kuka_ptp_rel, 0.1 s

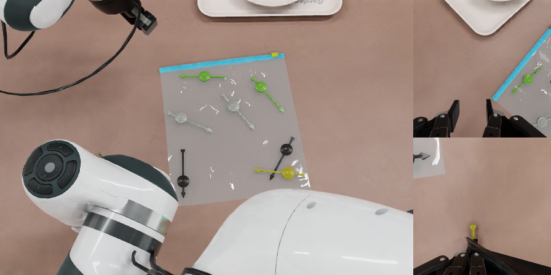R joints 90 53 -16 -79 17 130 159, 149 189 15, 0 0 -100, -100 -2 0, 2. L joints -23 18 -14 -126 8 158 -1, 500 157 126, 20 -17 -97, -65 -76 0, 40. Camera -1 0 865, 35 3 -94, 3 -100 -2

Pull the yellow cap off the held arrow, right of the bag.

R: GRIP(23.0)
L: GRIP(39.4)
